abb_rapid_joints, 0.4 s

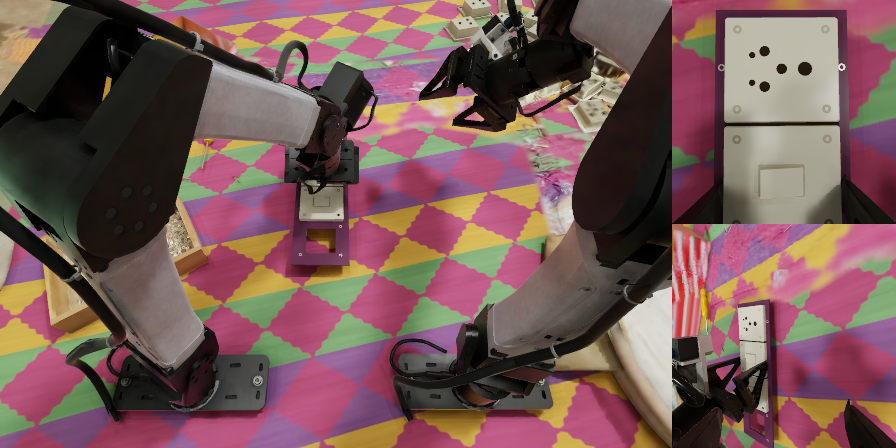R joints -13 95 77 -56 -38 2, 366 -169 171, 35 55 -76, -4 -80 -60, 75. L joints -33 101 57 -23 -14 -29, 344 19 42, 46 0 -89, -1 -100 0, 74. Camera -86 1 565, 52 -1 -85, 0 -100 1
T_ROB_R: MoveAbsJ [-13.1,95.4,77.0,-56.2,-37.5,1.6], vmax, fine, tool0;
T_ROB_R: g_MoveTo 75.2;
T_ROB_L: MoveAbsJ [-32.7,100.8,57.1,-23.5,-13.9,-28.9], vmax, fine, tool0;
T_ROB_L: g_MoveTo 74.5;

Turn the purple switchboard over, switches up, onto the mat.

T_ROB_R: MoveAbsJ [-13.9,94.2,78.3,-56.6,-37.9,0.6], vmax, fine, tool0;
T_ROB_R: g_MoveTo 75.7;
T_ROB_L: MoveAbsJ [-32.6,101.0,57.6,-23.8,-13.9,-28.9], vmax, fine, tool0;
T_ROB_L: g_MoveTo 87.3;
